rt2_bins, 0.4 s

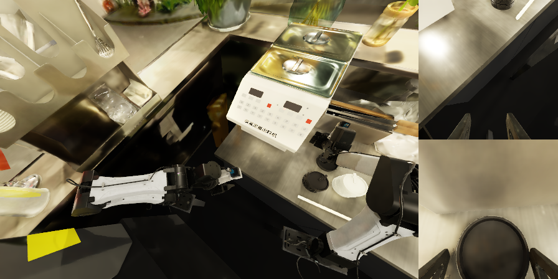R 497 -370 20, 71 -24 -67, -32 -95 1, 93. L 141 49 128, 30 -62 -73, -90 -44 0, 42. Camera 34 15 729, 40 27 -88, 30 -94 -15

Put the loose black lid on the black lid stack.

0 128 128 128 128 128 128 0 128 128 128 128 128 128 141
